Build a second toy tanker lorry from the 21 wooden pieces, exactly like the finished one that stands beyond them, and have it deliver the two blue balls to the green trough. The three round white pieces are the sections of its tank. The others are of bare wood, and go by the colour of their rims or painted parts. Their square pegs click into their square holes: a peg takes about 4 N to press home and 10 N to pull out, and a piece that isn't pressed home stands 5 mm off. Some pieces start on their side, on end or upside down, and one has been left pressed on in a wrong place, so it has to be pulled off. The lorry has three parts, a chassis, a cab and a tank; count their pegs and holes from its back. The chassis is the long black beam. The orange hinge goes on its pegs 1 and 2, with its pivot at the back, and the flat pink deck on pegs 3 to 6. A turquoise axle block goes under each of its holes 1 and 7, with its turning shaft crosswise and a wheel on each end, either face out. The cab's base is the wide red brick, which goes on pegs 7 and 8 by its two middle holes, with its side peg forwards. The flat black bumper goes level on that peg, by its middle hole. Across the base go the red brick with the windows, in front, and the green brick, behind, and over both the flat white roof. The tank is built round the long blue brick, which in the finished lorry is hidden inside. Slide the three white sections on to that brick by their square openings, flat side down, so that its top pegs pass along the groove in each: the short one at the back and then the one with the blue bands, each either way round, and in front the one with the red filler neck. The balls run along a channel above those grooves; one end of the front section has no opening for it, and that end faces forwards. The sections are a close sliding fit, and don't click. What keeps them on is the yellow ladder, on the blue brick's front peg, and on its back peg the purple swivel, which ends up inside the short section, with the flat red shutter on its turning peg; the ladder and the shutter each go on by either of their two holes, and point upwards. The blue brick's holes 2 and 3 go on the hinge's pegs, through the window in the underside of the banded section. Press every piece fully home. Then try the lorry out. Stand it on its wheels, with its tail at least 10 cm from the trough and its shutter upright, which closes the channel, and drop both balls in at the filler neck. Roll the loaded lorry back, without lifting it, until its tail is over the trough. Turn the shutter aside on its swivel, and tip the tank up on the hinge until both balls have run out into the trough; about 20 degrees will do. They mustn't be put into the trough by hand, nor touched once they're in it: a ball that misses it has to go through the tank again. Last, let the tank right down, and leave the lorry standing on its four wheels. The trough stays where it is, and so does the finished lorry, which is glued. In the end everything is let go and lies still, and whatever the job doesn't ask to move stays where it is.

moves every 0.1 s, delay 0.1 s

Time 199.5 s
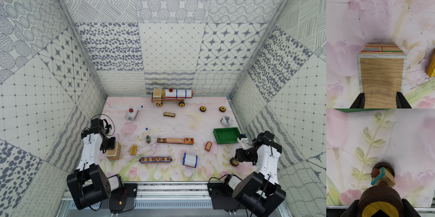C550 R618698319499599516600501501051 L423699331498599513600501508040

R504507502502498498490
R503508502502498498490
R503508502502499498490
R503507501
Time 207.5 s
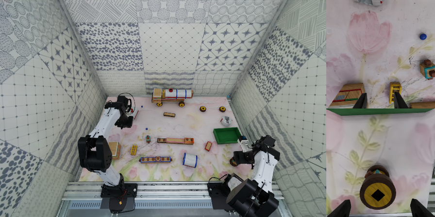C550 R619699319506597525600493502076 L448690366501599513600500493034

L522508518501501501500
L524511520501501501500
L531515526502502501500
L526513521
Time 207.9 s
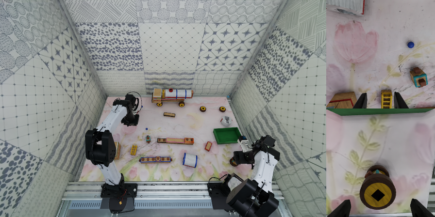C550 R619699319506597525600493502076 L455693370501599512600500490034

L523517517502501500500
L523520516503501500500
L528526518503501500500
L523523514
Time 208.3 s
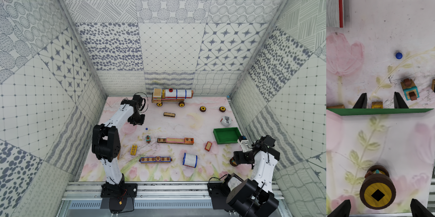C550 R619699319506597525600493502076 L463699374502599513599500487034

L519525509502501501500
L513524507
L512527504
L511528503500501501500
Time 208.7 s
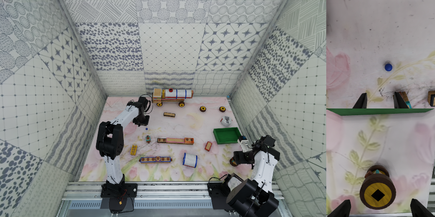C550 R619699319506597525600493502076 L469705377503599515599500485034

L510525502
L506517503
L505515502
L504515501
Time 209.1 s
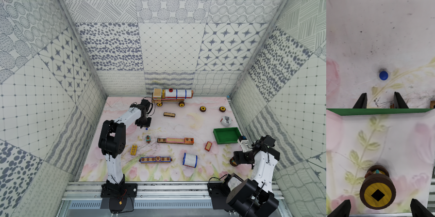C550 R619699319506597525600493502076 L471710377503599515599499484034

L504517499
L504518498
L504518498
L503517498
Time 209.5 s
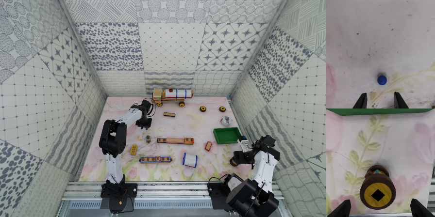C550 R619699319506597525600493502076 L472713377503599515599499484034

L502514499
L502511499
L502509499
L501508498
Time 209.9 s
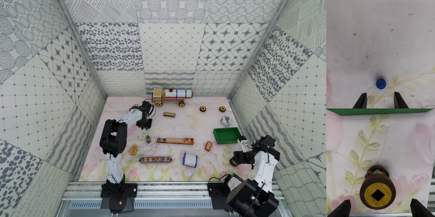C550 R619699319506597525600493502076 L472715378503599516599499484034

L501508498
L501509497
L501508497
L500505498
hold
